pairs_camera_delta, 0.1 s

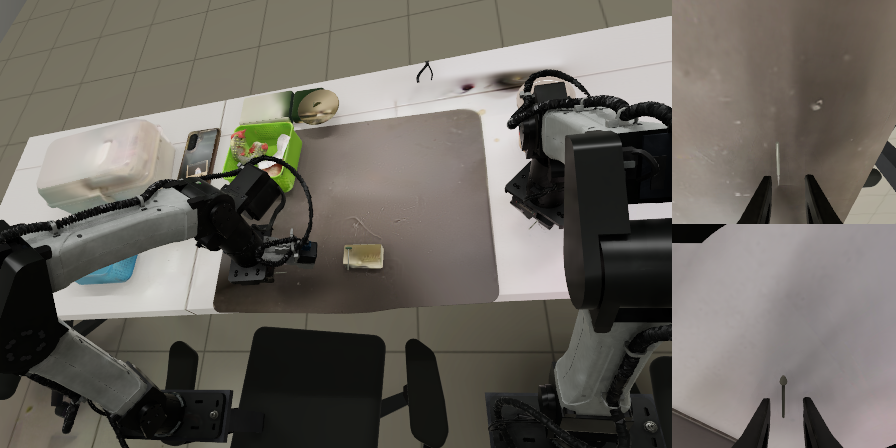R 335 -10 715, 28 44 86, 63 59 -51, 25. L -123 89 803, 24 48 84, -3 87 -49, 23. Camera 717, -28 -43 -86

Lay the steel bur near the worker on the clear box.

R: position x=-1 y=+7 z=+6 rotation rx=-0.7 ry=+0.1 rz=+0.2 grip=-1 | L: position x=-1 y=-9 z=-11 rotation rx=+1.7 ry=+1.7 rz=-1.3 grip=+1
